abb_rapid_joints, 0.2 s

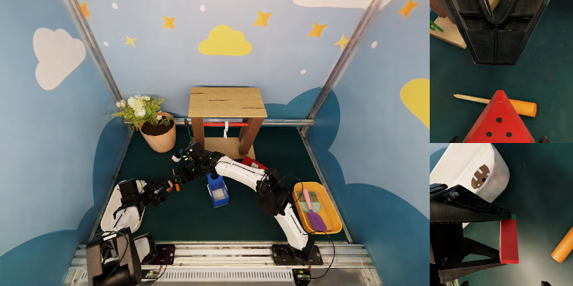R joints 53 132 112 -30 -35 20, 285 212 137, -12 75 -65, 67 -42 -61, 51. L joints 22 64 17 0 49 69, 268 273 88, 67 -54 -50, -74 -53 -42, 55. Camera -105 57 884, 64 -2 -77, 0 -100 2
T_ROB_R: MoveAbsJ [52.9,131.5,111.8,-29.8,-34.7,19.5], vmax, fine, tool0;
T_ROB_R: g_MoveTo 51.5;
T_ROB_L: MoveAbsJ [22.1,64.4,16.8,0.2,49.1,68.7], vmax, fine, tool0;
T_ROB_L: g_MoveTo 54.6;

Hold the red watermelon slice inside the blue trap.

T_ROB_R: MoveAbsJ [52.9,131.5,111.8,-29.6,-34.7,19.5], vmax, fine, tool0;
T_ROB_R: g_MoveTo 51.8;
T_ROB_L: g_MoveTo 37.3;
